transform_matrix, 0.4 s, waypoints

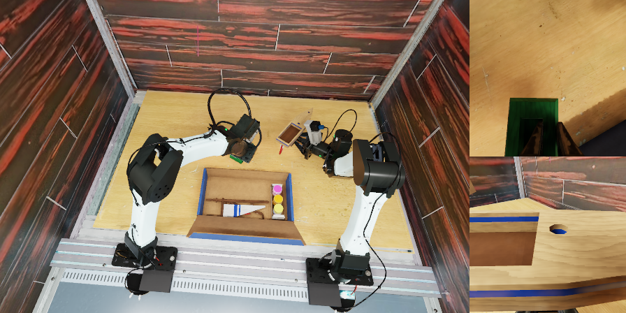R 466 -183 95, 57 80 -16, 81 -58 -1, 20. L 391 5 83, 46 -24 -86, -48 -88 -2, 14. Camera -159 16 883, 55 3 -84, 7 -100 1
right matrix: 0.101 0.813 0.574 0.466 0.121 -0.582 0.804 -0.183 0.987 -0.012 -0.157 0.095; gripper: 0.020
left matrix: 0.746 -0.484 0.458 0.391 -0.423 -0.875 -0.236 0.005 0.515 -0.018 -0.857 0.083; gripper: 0.014

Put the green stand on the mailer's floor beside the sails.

right gripper: 0.006
left matrix: 0.375 -0.884 0.278 0.289 -0.710 -0.467 -0.527 0.022 0.595 0.000 -0.803 0.143; gripper: 0.000
